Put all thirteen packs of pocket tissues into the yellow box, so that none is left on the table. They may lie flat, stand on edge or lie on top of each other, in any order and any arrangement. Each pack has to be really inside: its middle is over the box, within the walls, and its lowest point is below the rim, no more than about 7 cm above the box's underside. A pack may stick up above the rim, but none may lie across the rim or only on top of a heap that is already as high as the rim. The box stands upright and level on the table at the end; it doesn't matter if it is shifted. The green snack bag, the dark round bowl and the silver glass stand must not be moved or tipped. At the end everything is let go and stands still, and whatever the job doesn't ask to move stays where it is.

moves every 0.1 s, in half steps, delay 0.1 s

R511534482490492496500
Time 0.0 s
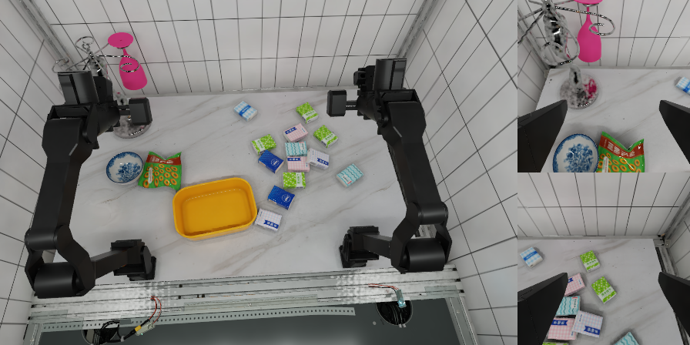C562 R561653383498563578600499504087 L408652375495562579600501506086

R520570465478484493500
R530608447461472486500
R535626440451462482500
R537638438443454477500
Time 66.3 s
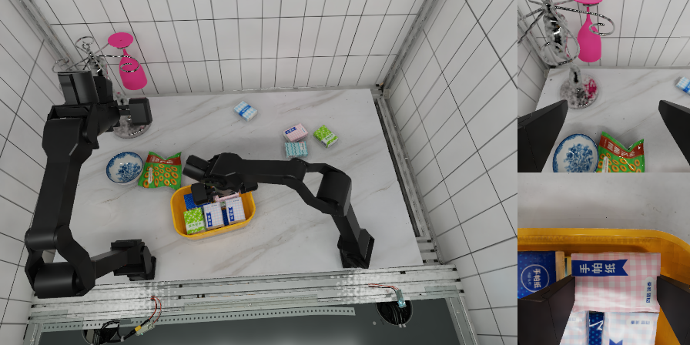C562 R470716342492596527596500527065 L408652375495562579600501506086

R500508500500500500517
R500502500500500500509
hold
hold
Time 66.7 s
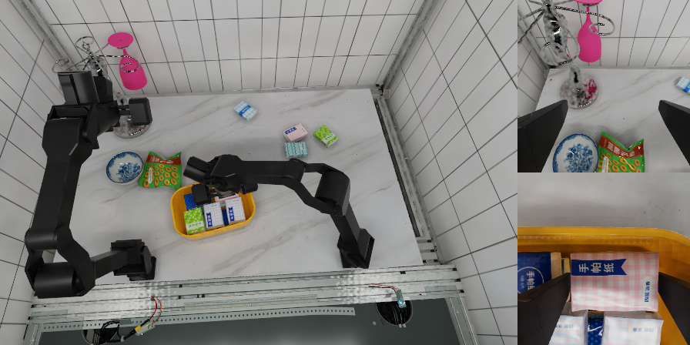C562 R470717342492596527596500527079 L408652375495562579600501506086

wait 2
R504464500
R506424502
R545422532500504500507
R585442562500506500507
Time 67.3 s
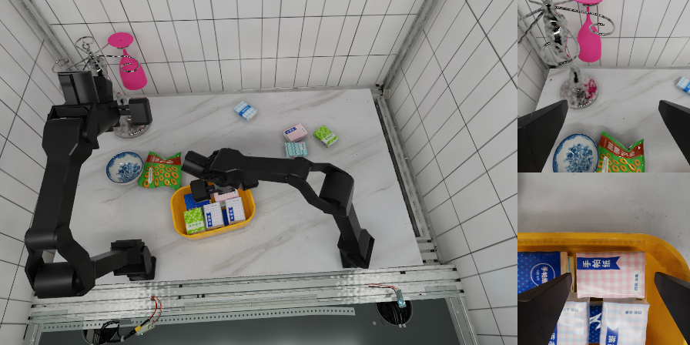C562 R473706344492596527597500526083 L408652375495562579600501506086

R610474583500510500500
R616492588502510500500
R618502588502512500500
R620502588502514498500
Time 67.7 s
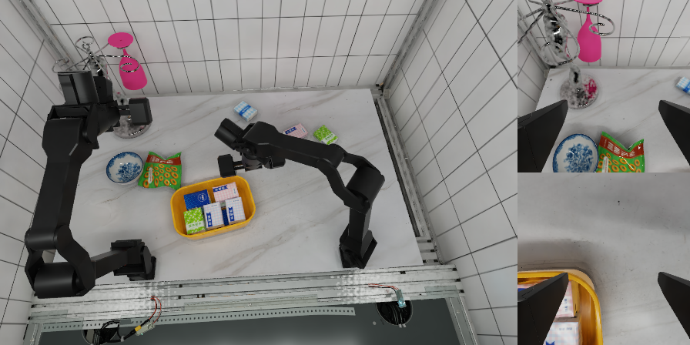C562 R496703361495596528598500519086 L408652375495562579600501506086

R618504588500514498500
R618506590500514500500
R610514583500512500500
R601522575500510500500
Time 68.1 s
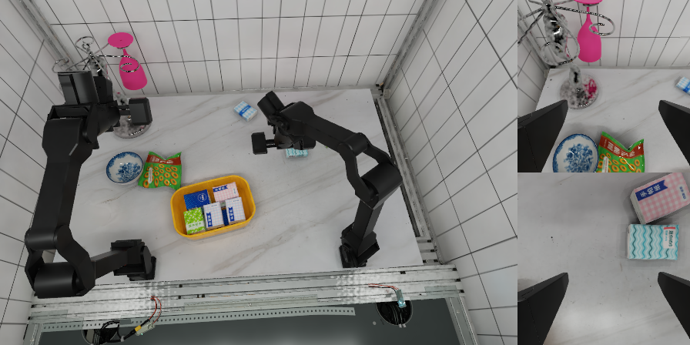C562 R520704379497596528600500509086 L408652375495562579600501506086

R572532553
R548536536500504500500
R519522515
R506508504
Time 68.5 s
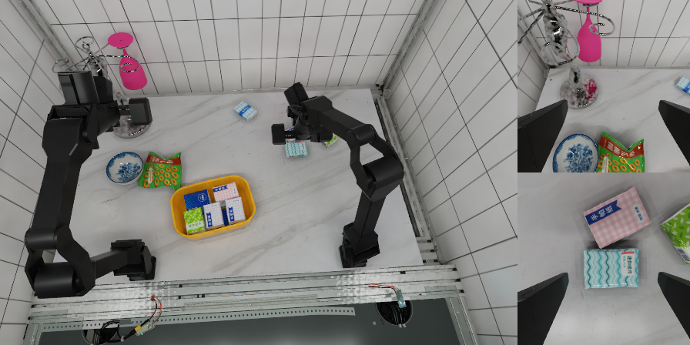C562 R531711387499596528600500505086 L408652375495562579600501506086

hold
hold
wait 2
R498522502500498500500
R496546502500494500500
